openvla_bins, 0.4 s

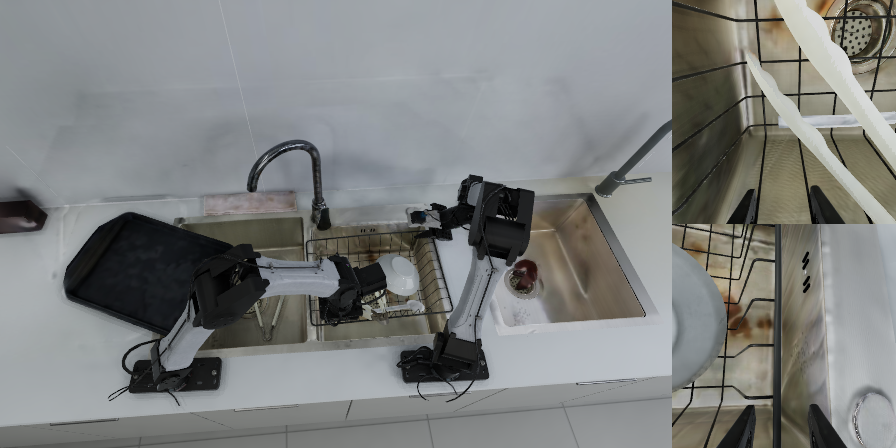R 239 18 1102, -65 29 71, -8 -95 32, 36. L 10 238 973, -1 53 85, 99 -9 6, 36. Camera 942, 1 -54 -84

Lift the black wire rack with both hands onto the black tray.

129 128 126 129 128 127 0 128 128 128 128 128 127 0
